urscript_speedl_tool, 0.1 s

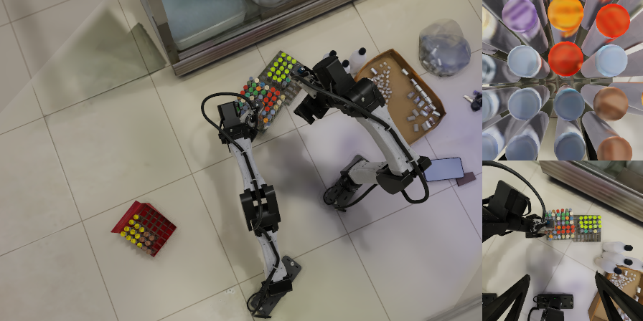R 189 1128 399, -38 89 27, 60 1 80, 92. L 24 1409 393, 26 89 37, 81 0 -58, 49. Camera 1436, 0 98 19, 100 0 0

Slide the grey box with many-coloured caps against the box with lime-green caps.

speedl(in_tool([0.000, 0.000, 0.000, 0.00, 0.00, 0.00]), a=5) # right
rq_move(0) # right
speedl(in_tool([-0.069, -0.032, -0.049, 0.07, -0.03, -0.15]), a=5) # left
rq_move(116) # left
